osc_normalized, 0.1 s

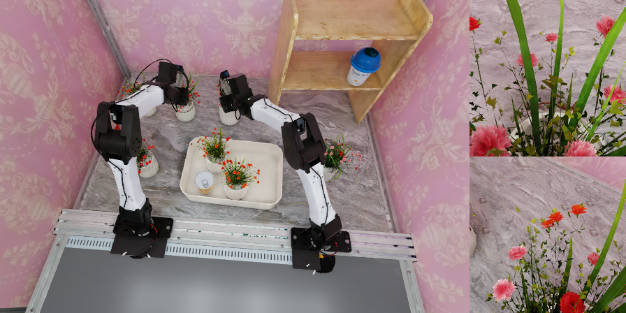R 520 65 113, 65 45 -61, 57 -82 1, 18. L 516 249 106, 62 -8 -78, -12 -99 0, 18. Camera -193 -15 902, 49 2 -87, 7 -100 1

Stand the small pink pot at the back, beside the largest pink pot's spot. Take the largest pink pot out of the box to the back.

[0.000, 0.002, -0.001, 0.003, 0.000, 0.006, 1.00, 0.000, 0.000, 0.000, 0.000, 0.000, 0.000, 1.00]
